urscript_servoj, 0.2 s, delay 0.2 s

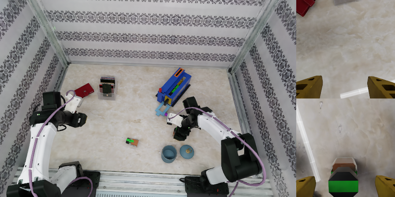R joints 18 87 50 -43 -18 -56, 253 -171 64, 8 34 -94, 97 -25 -1, 66. L joints 11 60 55 -57 14 24, 247 316 182, 48 -13 -87, -25 -97 0, 50. Camera -121 -27 954, 53 2 -85, 5 -100 1
servoj([0.3126, 1.5189, 0.8789, -0.7431, -0.3063, -0.9695]) # right
rq_move(75) # right
servoj([0.2001, 1.0430, 0.9547, -1.0026, 0.2437, 0.4217]) # left
rq_move(119) # left

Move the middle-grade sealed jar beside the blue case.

servoj([0.3271, 1.5196, 0.8504, -0.6976, -0.2927, -0.9559]) # right
servoj([0.1987, 1.0426, 0.9599, -1.0054, 0.2397, 0.4217]) # left
